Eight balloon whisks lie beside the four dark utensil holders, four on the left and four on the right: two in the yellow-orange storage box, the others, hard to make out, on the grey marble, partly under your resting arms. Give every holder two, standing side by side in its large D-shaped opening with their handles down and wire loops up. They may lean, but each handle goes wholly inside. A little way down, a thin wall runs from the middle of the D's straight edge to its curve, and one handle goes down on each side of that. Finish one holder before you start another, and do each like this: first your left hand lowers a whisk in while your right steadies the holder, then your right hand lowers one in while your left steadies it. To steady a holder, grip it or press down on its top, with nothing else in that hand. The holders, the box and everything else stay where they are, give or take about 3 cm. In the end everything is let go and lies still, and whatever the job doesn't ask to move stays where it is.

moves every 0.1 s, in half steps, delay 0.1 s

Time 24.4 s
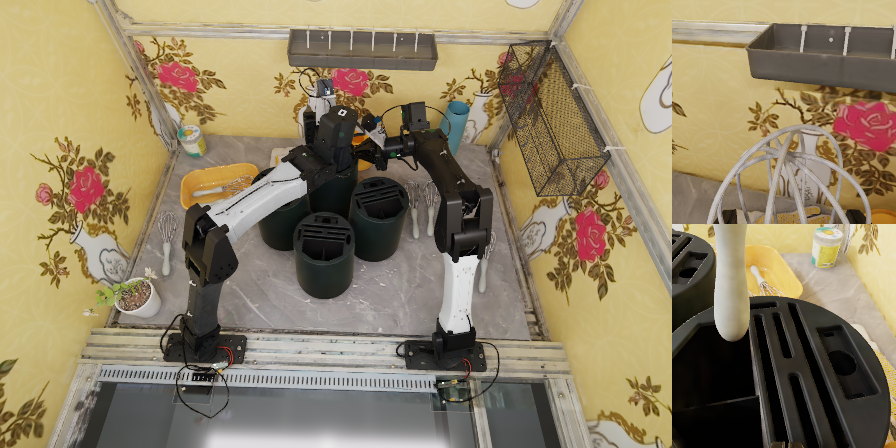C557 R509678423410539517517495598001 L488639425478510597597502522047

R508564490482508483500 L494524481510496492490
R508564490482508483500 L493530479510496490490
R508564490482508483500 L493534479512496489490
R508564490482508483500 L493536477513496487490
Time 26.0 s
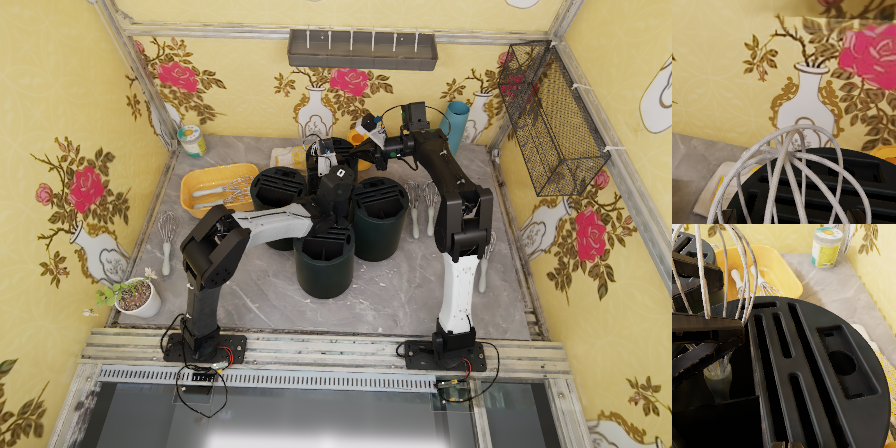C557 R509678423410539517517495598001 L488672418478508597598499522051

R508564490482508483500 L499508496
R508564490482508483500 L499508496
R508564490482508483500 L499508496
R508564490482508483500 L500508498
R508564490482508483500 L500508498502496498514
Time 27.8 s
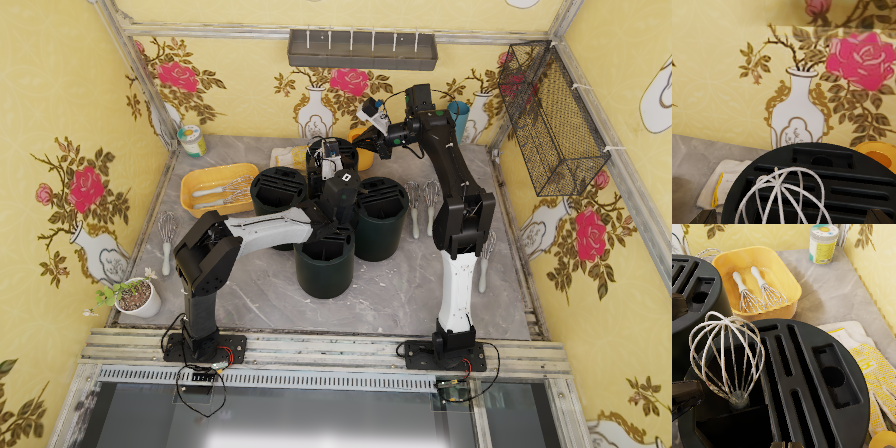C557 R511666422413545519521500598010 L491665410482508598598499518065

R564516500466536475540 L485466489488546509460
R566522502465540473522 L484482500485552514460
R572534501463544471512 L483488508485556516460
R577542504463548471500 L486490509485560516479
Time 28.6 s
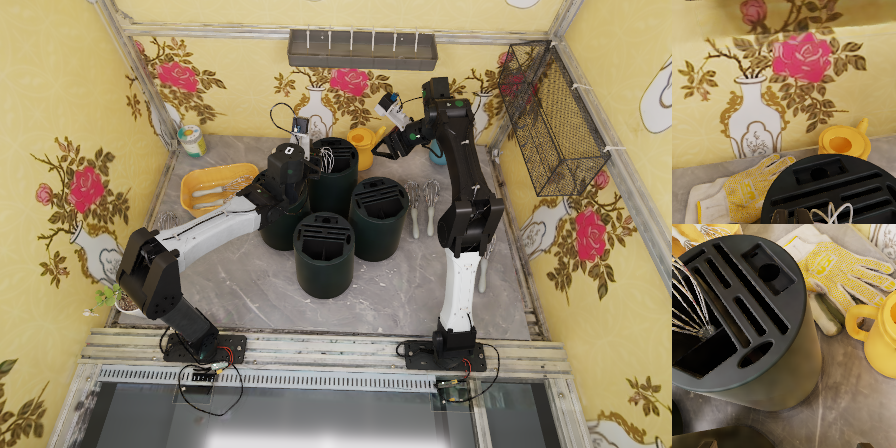C557 R529672422434570528556520581061 L481656414524519595597505475002

R586554489471550470500 L499506504488570511500
R585546487475548469500 L501498504490570510500
R585540485479548468500 L505488505492572508500
R582536484481548467500 L508490508493572506500
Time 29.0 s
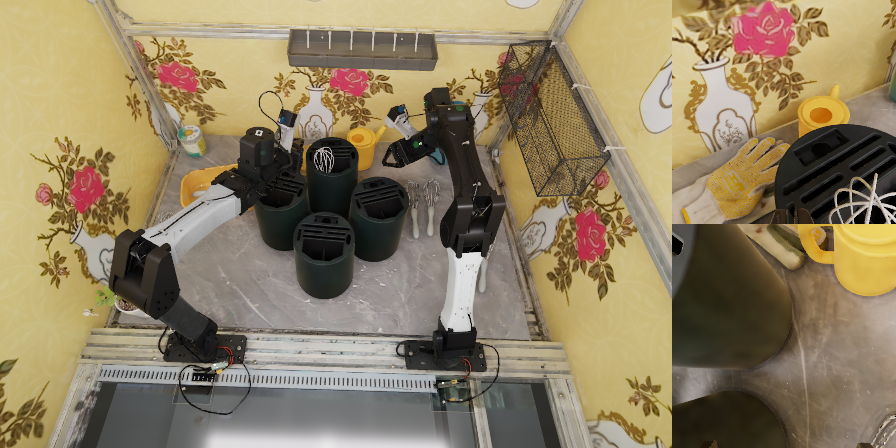C557 R539684421450583526574525562061 L476659418547529583586506449002

R580536482481548467500 L512512508490572508500
R578538483481548467500 L513528503488572509500
R576538481481548467500 L516530500488572509500
R573542480481548467500 L516526497490570508500
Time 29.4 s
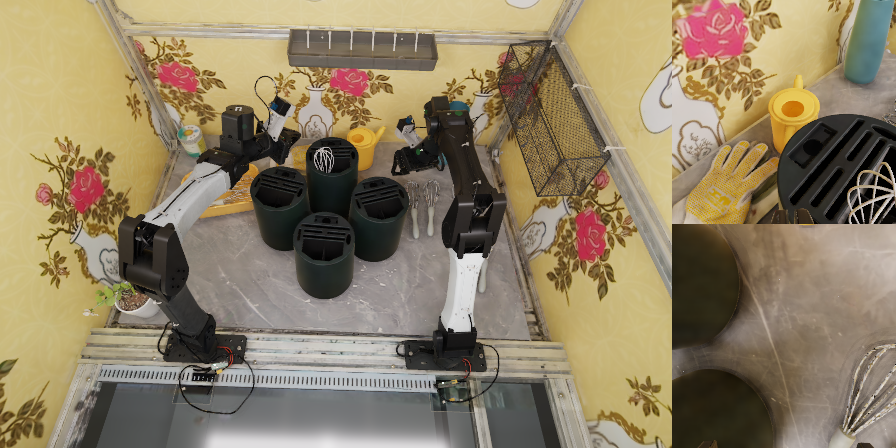C557 R548694419467592522588522542061 L474661423568536564568505426002

R567542477481548467500 L519526492489568506500
R561540478481544469500 L520526487489564506500
R549530481486536472500 L516524480491552504500
R541528483487530476500 L518524478490546502500
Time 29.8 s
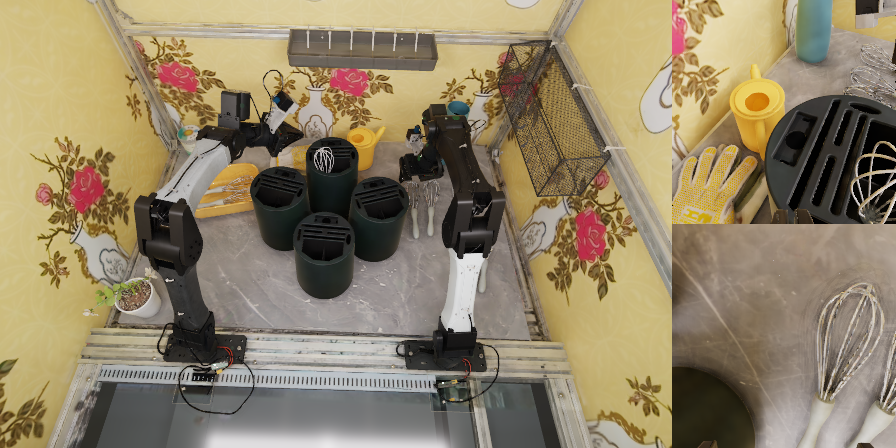C557 R555700417482597517597514521061 L476664427581542542544504410002

R537534482485526479500 L515522476490540502500
R535536480485524479500 L515516482492536502500
R531536481485520481500 L511518483492530500500
R526534480486516483500 L508516482492524500500
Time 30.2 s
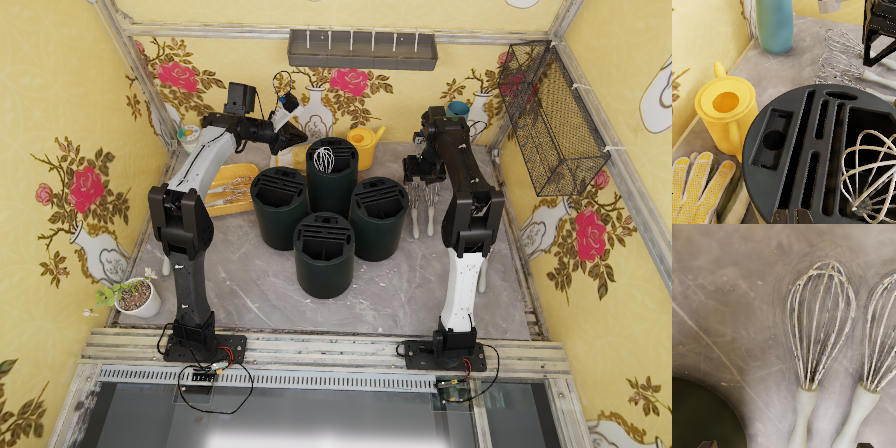C557 R558703415490598514599509508061 L479668427585545526528502404002

R523528483486514485500 L508514482491522498500
R520528481488512484500 L511512485493520497500
R518526482488510484500 L513510487493520497500
R517520484491508486500 L511508485493516497500
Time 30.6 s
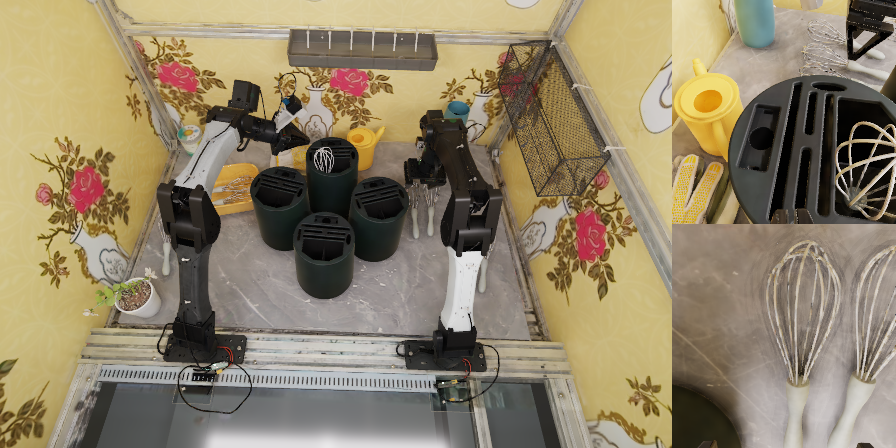C557 R560705414494599511600506502061 L480670427586547519521501402002

R515516486493506487500 L507504484495512495500
R514514489494504489500 L502502483495510495500
R514512489494502489500 L503498485495508495500
R514512489494500489500 L503498487495508495500
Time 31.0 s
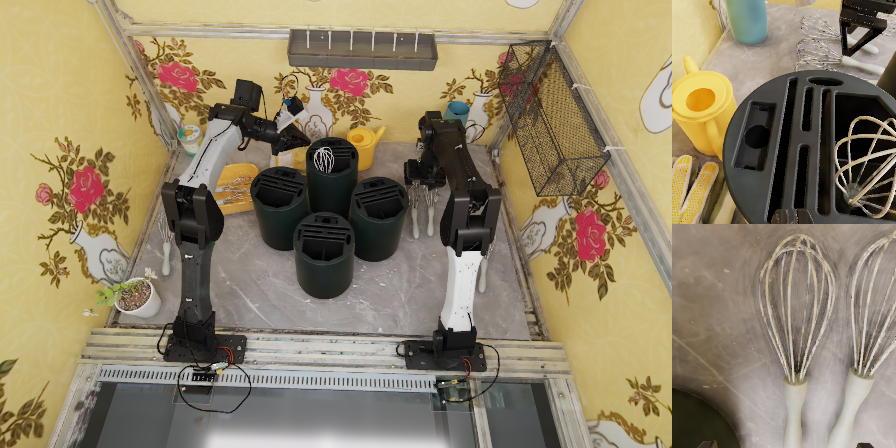C557 R560706414496599509600504499061 L481671427586548516518500402002

R512512489495500489500 L502496489496506493500
R512508491496500491500 L502496491496506493500
R512508491496500491500 L502498491496506493500
R512508491496500491500 L504498491496506493500
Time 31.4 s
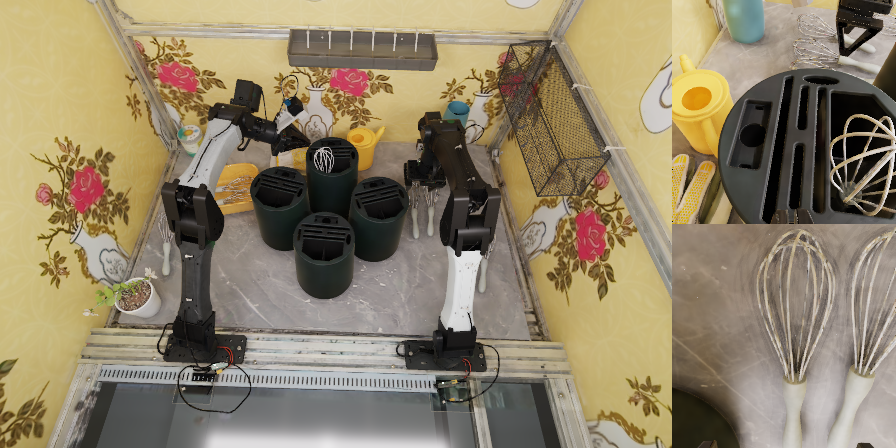C557 R560707413496600508600504499061 L481671426586548515517499402002

R512508491496500491500 L504498491497506495500
R512508491496500491500 L504498491497506495500
R510508492496500491500 L505498493497506495500
R508508492496500493500 L503498493497506495500
R505506495 L503496493499506494500
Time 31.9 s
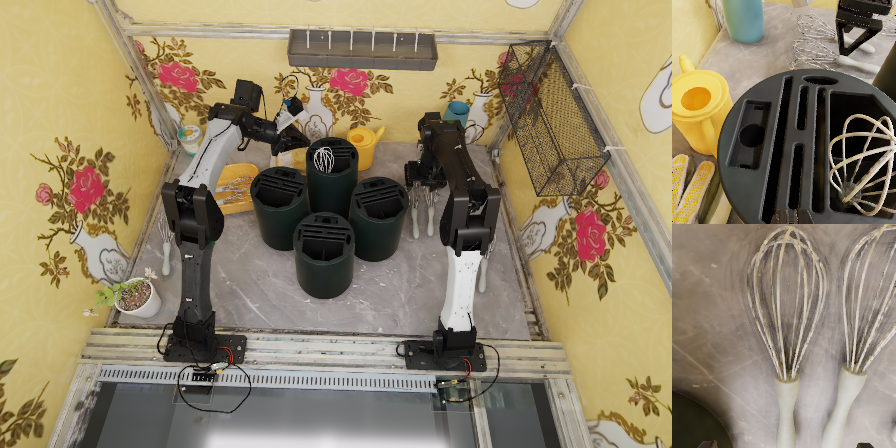C557 R562707413499600508600501499061 L481671426586548515517499401002

R503504495 L503496493499506494500
R502504498 L503498493496506493500
R502504498 L503498493496506493500
R502504498 L505496493497506495500
R500504498 L505498493497506495500
L505498493497506495500
